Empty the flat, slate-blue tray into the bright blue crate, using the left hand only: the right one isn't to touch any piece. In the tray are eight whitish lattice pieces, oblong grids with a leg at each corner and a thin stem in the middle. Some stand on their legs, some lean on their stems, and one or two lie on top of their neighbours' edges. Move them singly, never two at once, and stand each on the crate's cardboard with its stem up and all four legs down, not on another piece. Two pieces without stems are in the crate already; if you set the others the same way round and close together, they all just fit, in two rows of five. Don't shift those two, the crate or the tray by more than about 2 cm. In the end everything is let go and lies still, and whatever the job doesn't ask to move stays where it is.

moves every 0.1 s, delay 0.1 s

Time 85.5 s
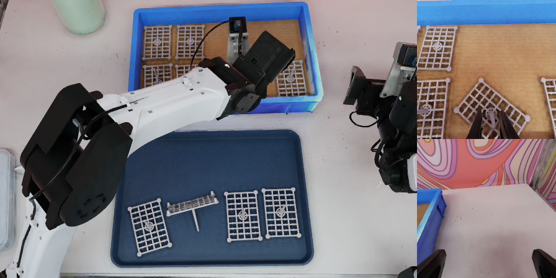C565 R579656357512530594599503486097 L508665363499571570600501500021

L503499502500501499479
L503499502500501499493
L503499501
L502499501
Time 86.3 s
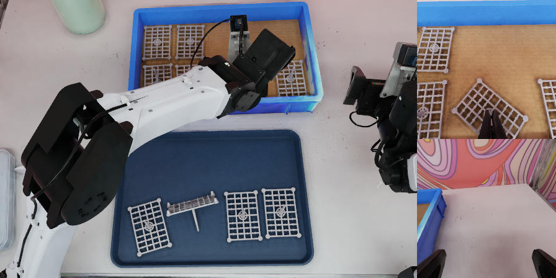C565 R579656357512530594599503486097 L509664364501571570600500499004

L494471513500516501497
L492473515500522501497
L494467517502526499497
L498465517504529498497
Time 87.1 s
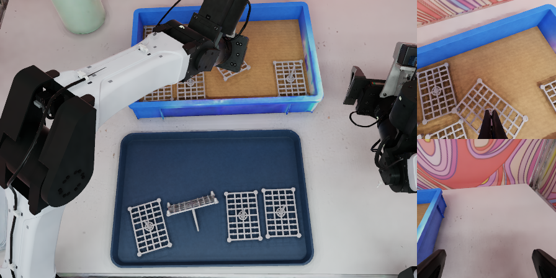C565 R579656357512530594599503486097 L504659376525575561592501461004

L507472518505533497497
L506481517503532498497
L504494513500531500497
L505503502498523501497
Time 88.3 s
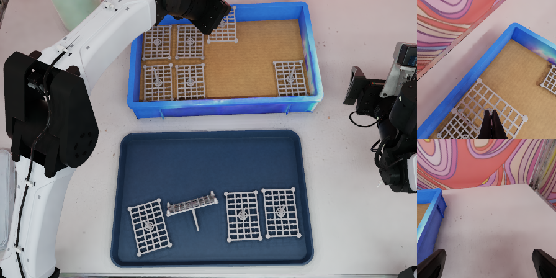C565 R579656357512530594599503486097 L503651390553571545563502423004

L501499502498502499497
hold
L501499496
L502498496
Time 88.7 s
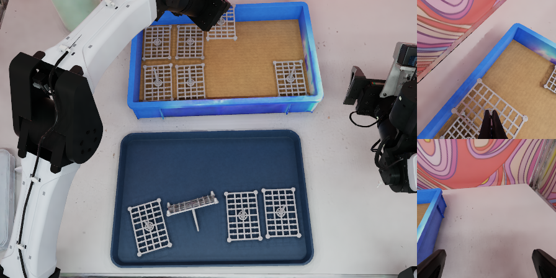C565 R579656357512530594599503486097 L502651392554572544562502422004

L502497497
L502497498
L502498499
hold
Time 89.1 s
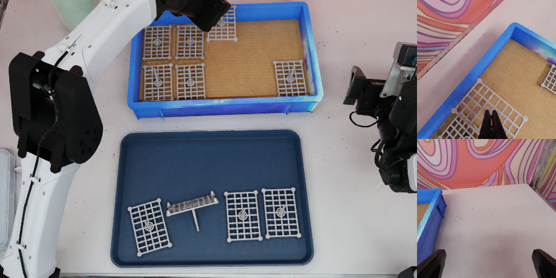C565 R579656357512530594599503486097 L503651391554572543562500421004

hold
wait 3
L500508500
L499518500501500500497
L499525500
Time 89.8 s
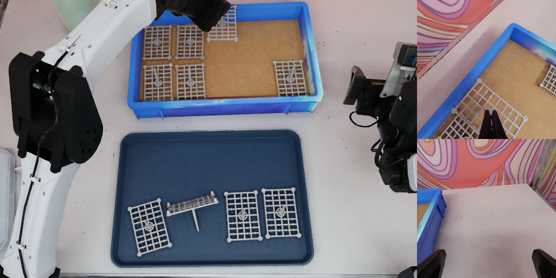C565 R579656357512530594599503486097 L503651391555572543561500421004

L499526499501500499497
L500514502504500498497
L501502505505500498497
L501498505505499498497
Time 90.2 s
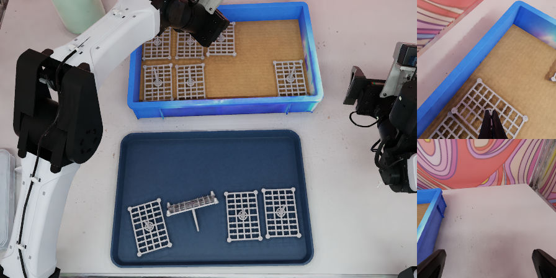C565 R579656357512530594599503486097 L503662390554574540561498421004

L501495505505500498497
L500500503504499498497
L499504501
L499505500
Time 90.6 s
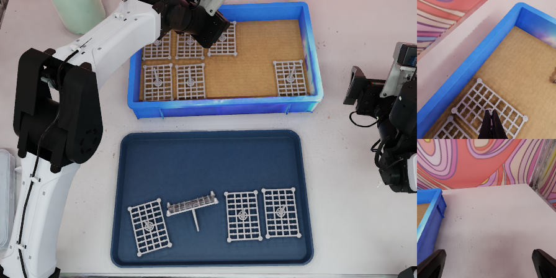C565 R579656357512530594599503486097 L503663391555572542561500421004

L499502501
L499500502
hold
L498500500
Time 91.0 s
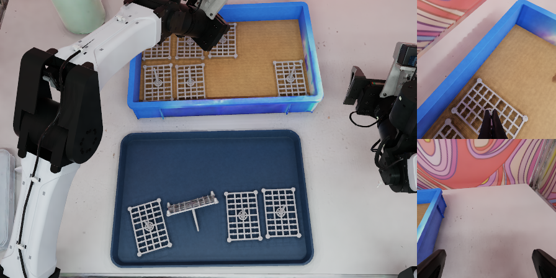C565 R579656357512530594599503486097 L503665391556571543561500421004

L498500499
L498500499
L498501498
L497501498
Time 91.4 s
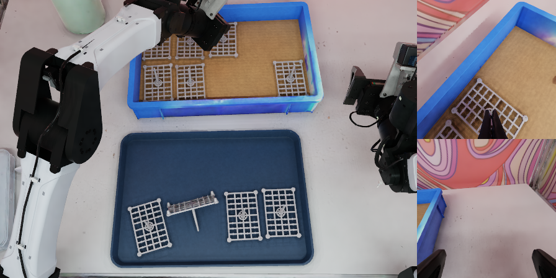C565 R579656357512530594599503486097 L504664391556570544561501421004

L497501498
L497501498
L497501499
L498502498
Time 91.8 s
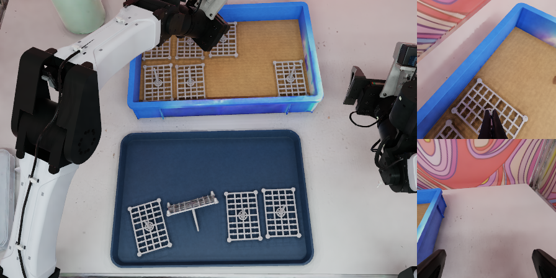C565 R579656357512530594599503486097 L503664391557569545561501421004

L498501499
L498501499
L498501498
L498501498499500501526
L499501498499500501526
L499500499499500501518
L503494503
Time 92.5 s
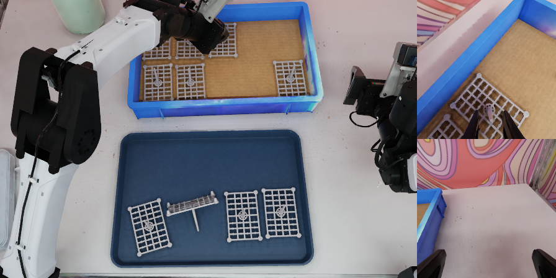C565 R579656357512530594599503486097 L502667390554572543562500422028

L504492505503501498500
L504491506504501498500
L502480503505501497500
L500469499506501497500
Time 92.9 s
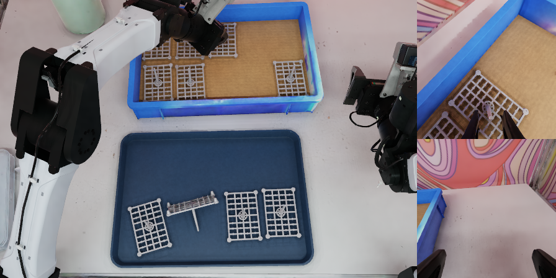C565 R579656357512530594599503486097 L502667389554573542562499422028

L494459482504503499500
L488450466502505502500
L488456456500507504510
L490469453498507506510
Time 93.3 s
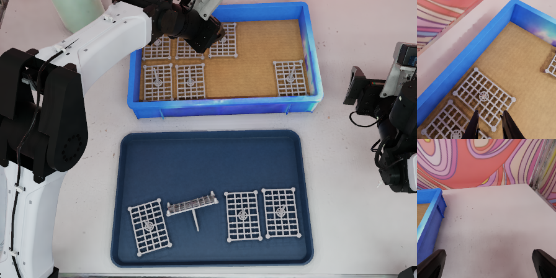C565 R579656357512530594599503486097 L499657384554572543561501421031

L492487450496508507505
L495503461495506507500
L498510458494507508500
L498508457495507508500
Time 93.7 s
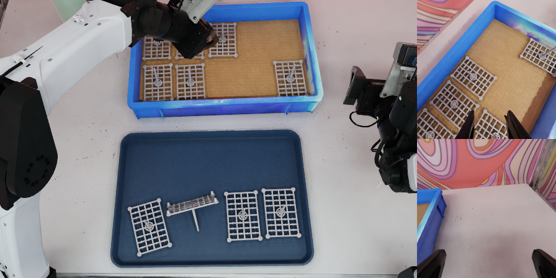C565 R579656357512530594599503486097 L496649373553575540557503418038

L496506449495507509500
L497500461498506507500
L498499462499506507500
L498504460498507508500
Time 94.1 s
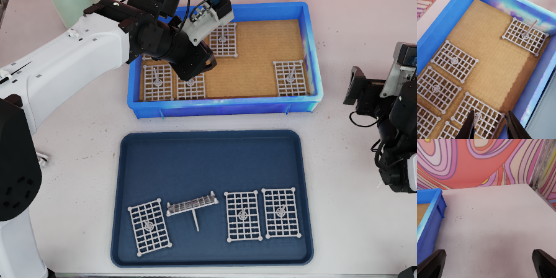C565 R579656357512530594599503486097 L495651360550580533553503415038

L496510451496508510500
L497509461497507509500
L497508461497506509500
L496509460497506509500
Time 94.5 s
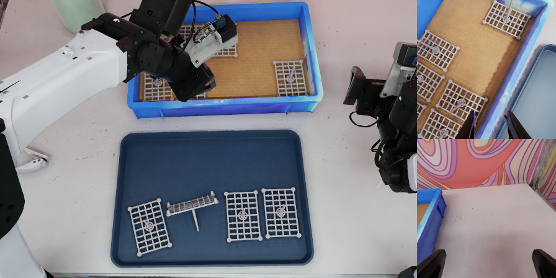C565 R579656357512530594599503486097 L494652349546584529548504412038

L494512451496507510500
L495509460497506508500
L495508461497506509500
L495509460498506509500
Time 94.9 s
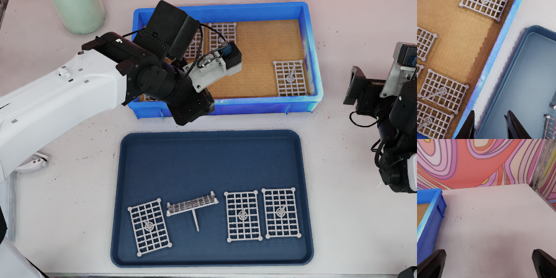C565 R579656357512530594599503486097 L493653337541588525542506409038

L494513451497507511500
L494511460497506509500
L493510462497505509500
L492511461497504509500
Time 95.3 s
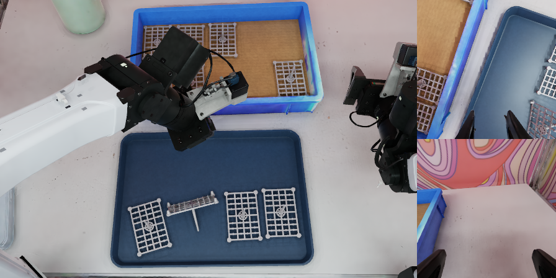C565 R579656357512530594599503486097 L493655326537591521536507407038

L490513452496504510500
L493510460496503508500
L492510462497502508500
L491511463497501508500
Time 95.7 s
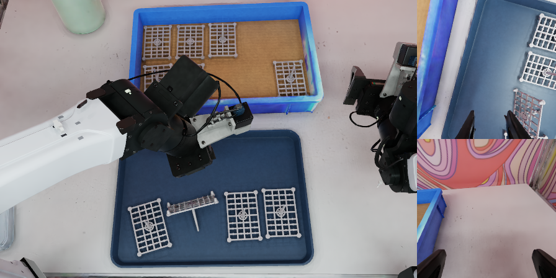C565 R579656357512530594599503486097 L492657313532593518529508405038

L489513459497502508500
L491510468497501507500
L491509474498500506500
L492509478498499505500
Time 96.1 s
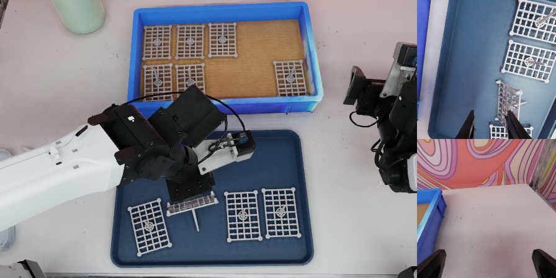C565 R579656357512530594599503486097 L491658304528595516525509404038

L492510476498499505500
L492508478498499504500
L492507482498499504500
L492507484498499504500
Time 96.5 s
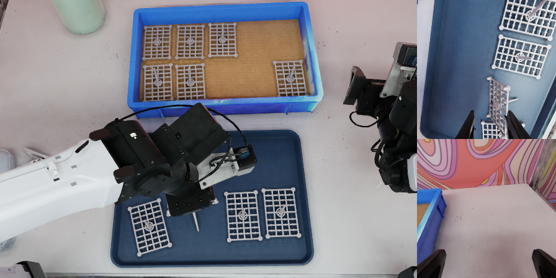C565 R579656357512530594599503486097 L491659298526595516524509403038

L492508485498499504500
L492509485498499504500
L491509485498499503500
L492507488498499503500
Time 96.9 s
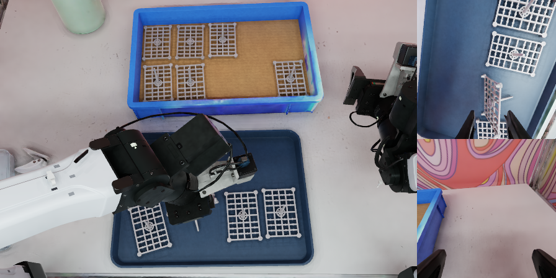C565 R579656357512530594599503486097 L490660295525596515524509403038

L493506491499499503500
L495505494
L494505494
L494505494
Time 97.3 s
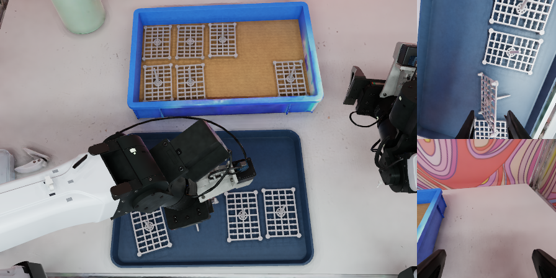C565 R579656357512530594599503486097 L490661294525596515524509403038

L494505495
L495505495
L496503497
L497502498
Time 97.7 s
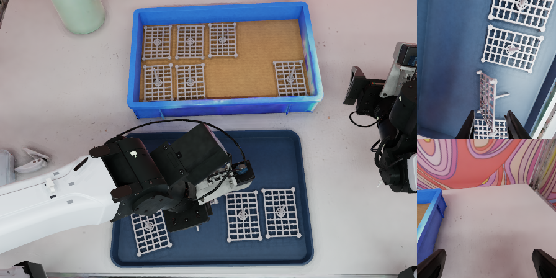C565 R579656357512530594599503486097 L489662293524596515525509403038

L498501499
hold
hold
hold
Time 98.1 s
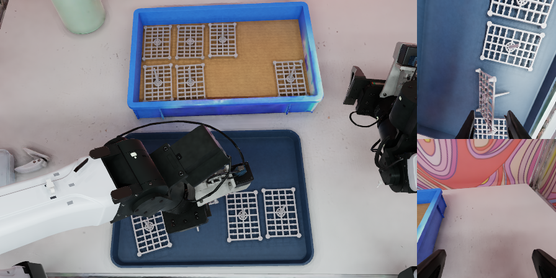C565 R579656357512530594599503486097 L488662292523596514525509404038

hold
L501510499
L501521498499500500500
L503526499
L507526502
L510521505
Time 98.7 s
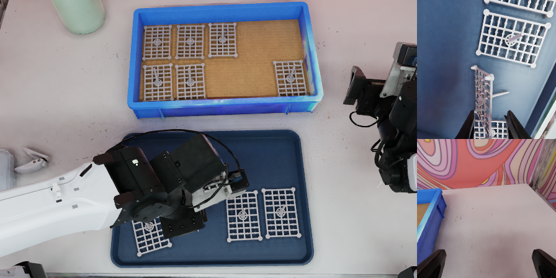C565 R579656357512530594599503486097 L487667291521597513525508403038

L510517505
L509511504500500498482
L507507503500500498482
L505506502499500499491
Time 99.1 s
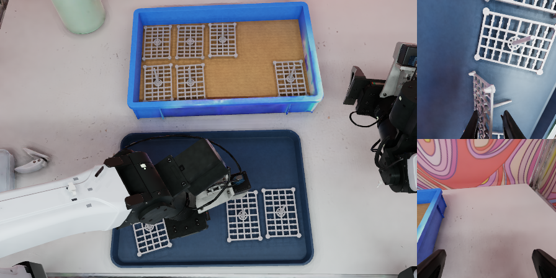C565 R579656357512530594599503486097 L488671292522597514525508403025

L504506501
L503505501
L503506501
L502503503499500500492
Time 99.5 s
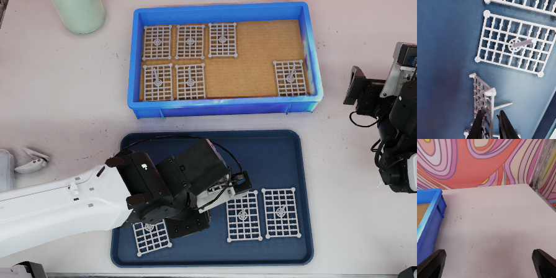C565 R579656357512530594599503486097 L488672292522597514525508404020

L501499505500500500492
L500494506500500499491
L500491509500500499495
L499492508500500499488
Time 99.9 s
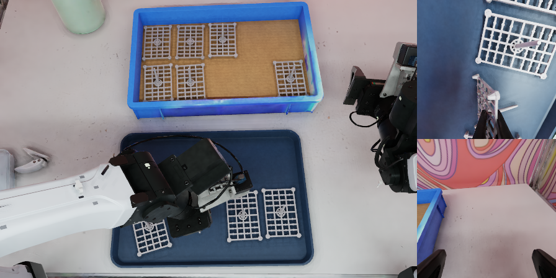C565 R579656357512530594599503486097 L489672293522596515526509404010

L499493504499502500491
L499495500499503500500
L500495500499503500500
L501485502
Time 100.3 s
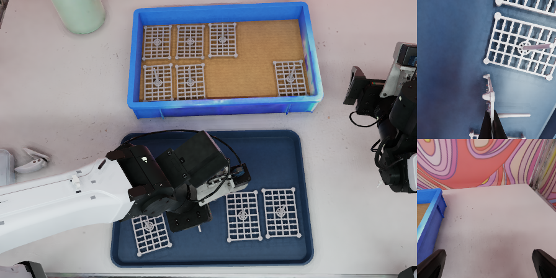C565 R579656357512530594599503486097 L488671295522596515527509404003

L502475504
L507463515496495499497
L511456524494489497497
L513460530491483496497
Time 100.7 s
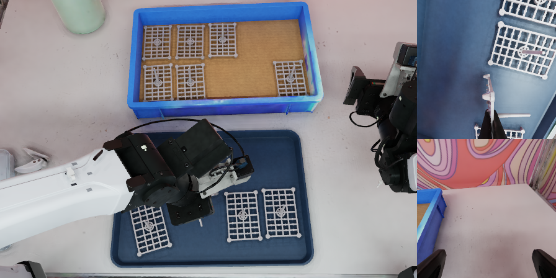C565 R579656357512530594599503486097 L489667296522597515527508404003

L510472529488480497497
L503487515488486499497
L504490514488485498497
L507488517488483496497
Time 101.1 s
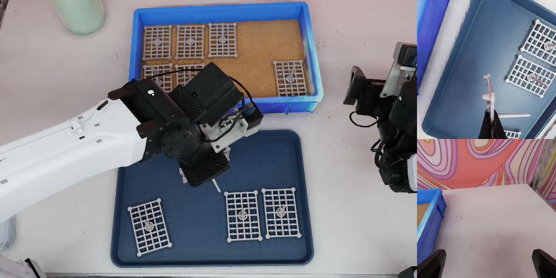C565 R579656357512530594599503486097 L495656309524596513546500411003

L513484527488479494497
L515483532489477492497
L513486530489477492497
L513488527488477492497
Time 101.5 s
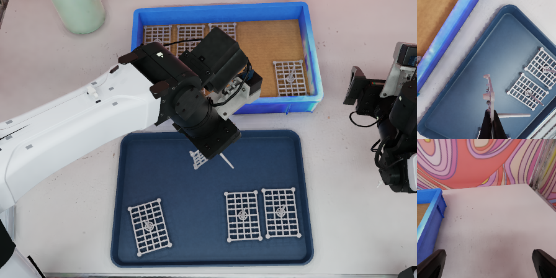C565 R579656357512530594599503486097 L499652317526596510560492421003

L513489527489477491497
L514489529489476490497
L514489529490476489497
L515489531491476489497
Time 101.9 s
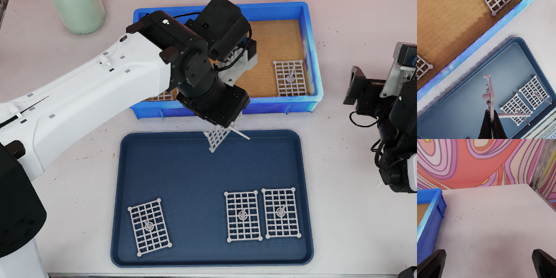C565 R579656357512530594599503486097 L503650328532594509576480438003

L516490531492476488497
L517490533493476488497
L518490535494476487497
L519490539495476486497
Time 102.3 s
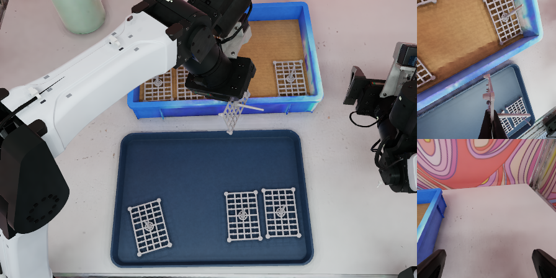C565 R579656357512530594599503486097 L509648339539591511587467462003

L520490542496476486497
L520491545497476486497
L520493544498478487497
L518495540499481488497
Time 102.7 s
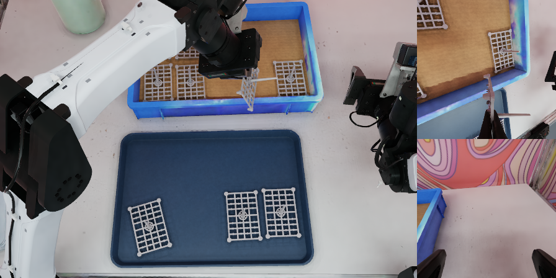C565 R579656357512530594599503486097 L514647352546587518589457485003

L515496533500485490497
L512498527500488492497
L509500524501491494497
L508500522502493495497
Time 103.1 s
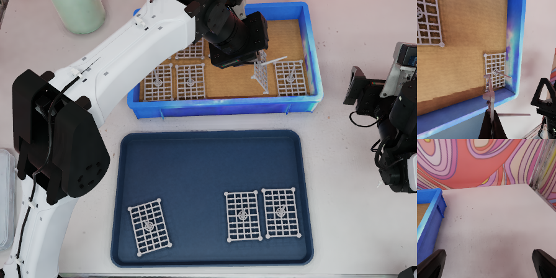C565 R579656357512530594599503486097 L519647359549584523587450498003

L506501520502495496497
L504500517502496497497
L503500515502497497497
L502501513503498498497
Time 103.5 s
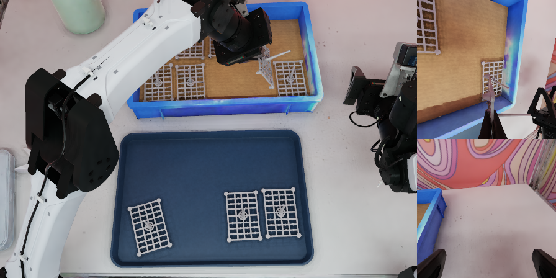C565 R579656357512530594599503486097 L521649363550583525585447504003

L502503512503499498497
L502505512503499499497
L501505510
L500505508
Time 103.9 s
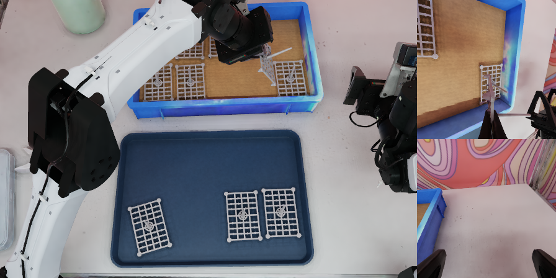C565 R579656357512530594599503486097 L522650365551582526584446504003

L500502507
L500500507
L500500507
L500500507
L500500506
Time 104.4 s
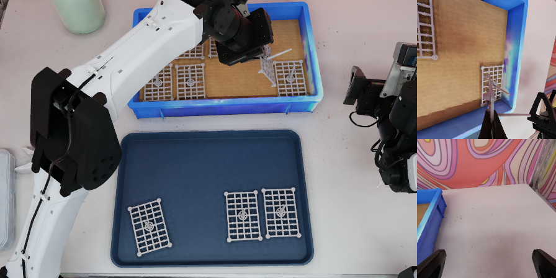C565 R579656357512530594599503486097 L522651365551582526584446504003

L500498505
L500496504
L500496502
L500498501
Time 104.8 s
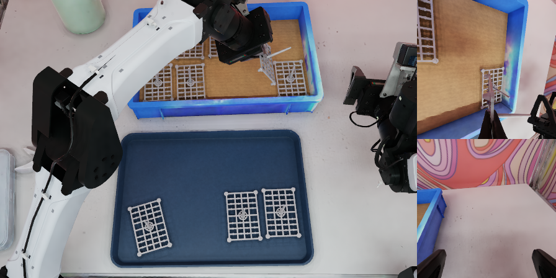C565 R579656357512530594599503486097 L522651367551581527584446504003

hold
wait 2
L500510499
L500518498
L500525497
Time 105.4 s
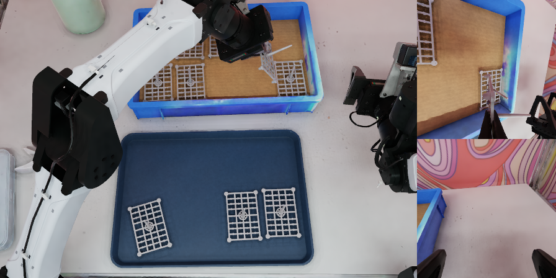C565 R579656357512530594599503486097 L522652367552581528584445504003

L500524497
L501514499
L502504501502501498497
L502502500502501498497
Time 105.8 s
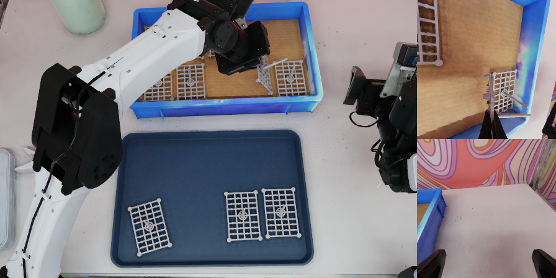C565 R579656357512530594599503486097 L521661366550582526585447505003

L502502500
L501505499
L500505498
L500505498
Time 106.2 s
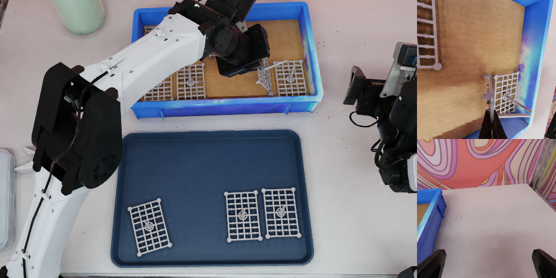C565 R579656357512530594599503486097 L522662367551582527584446504003

L500507497
L500504497
L500502498
L500500498
